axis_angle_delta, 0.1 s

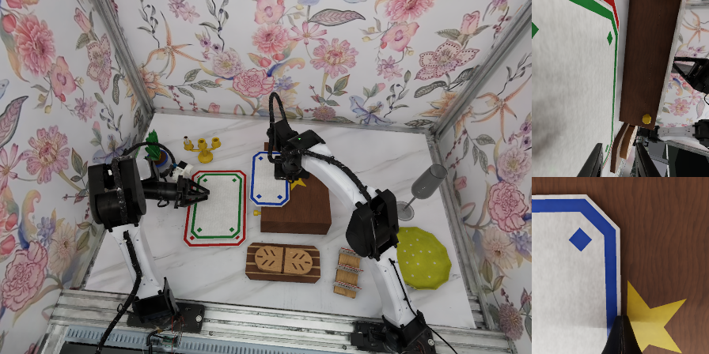R 428 -1 107, 31 1 -95, 5 -100 0, 0. L 355 266 60, 19 -92 -33, 11 -32 94, 27. Camera -101 41 899, 54 4 -84, 9 -100 2

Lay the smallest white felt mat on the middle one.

right position: -0.1 -0.1 -0.3; rotation: -0.55 0.83 0.14 0.6
left position: 2.8 -2.4 1.6; rotation: -0.45 -0.69 0.56 7.0; gripper: 3.2
